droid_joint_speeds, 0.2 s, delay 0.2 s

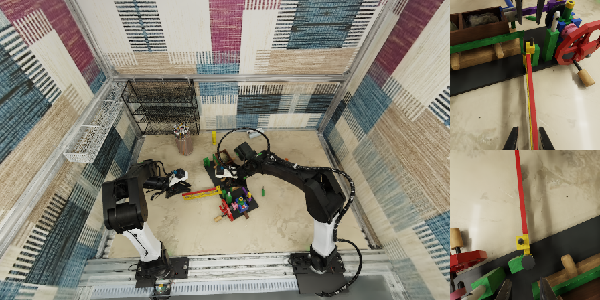R joints 38 112 86 -39 -30 -49, 312 39 113, -3 61 -79, 100 5 1, 26. L joints 11 103 63 -61 59 103, 299 221 110, 7 -85 -51, -100 -8 0, 18. Camera -111 61 889, 62 -2 -78, -3 -100 0

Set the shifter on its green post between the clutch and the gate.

[-0.08, -0.08, 0.17, -0.32, 0.23, 0.53, 0.71, -0.03, -0.45, 0.25, -0.50, -0.50, -0.39, 0.80]
